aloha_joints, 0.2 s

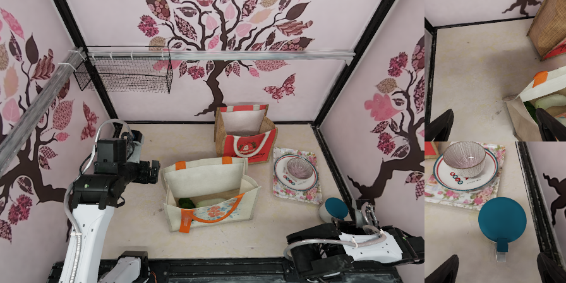R joints -86 53 34 -63 -48 -80, 136 -437 127, 75 -5 -66, -4 -100 3, 89. L joints -4 58 77 -63 5 5, 266 277 308, 71 -12 -70, -17 -99 0, 95. Camera -124 68 896, 64 -3 -77, -2 -100 2
[-0.062, 1.019, 1.335, -1.092, 0.093, 0.079, 0.99, -1.496, 0.920, 0.601, -1.096, -0.833, -1.394, 0.93]

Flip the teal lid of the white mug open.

[-0.062, 1.019, 1.335, -1.092, 0.093, 0.079, 1.00, -1.284, 1.018, 0.808, -1.270, -0.620, -1.230, 1.00]
